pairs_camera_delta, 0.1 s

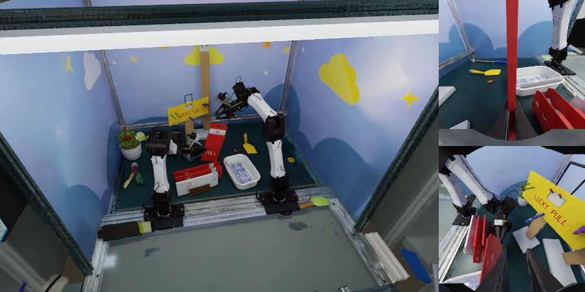R -11 -171 1365, -87 45 20, -17 -66 73, 34. L -84 20 1434, 98 1 18, 13 63 -77, 9. Camera 1051, 0 -78 -62

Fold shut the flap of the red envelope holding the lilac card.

R: position x=-6 y=+8 z=+16 rotation rx=-4.1 ry=+0.5 rz=+1.1 grip=+1 | L: position x=-2 y=-1 z=+2 rotation rx=+0.9 ry=+3.1 rz=-1.4 grip=-9
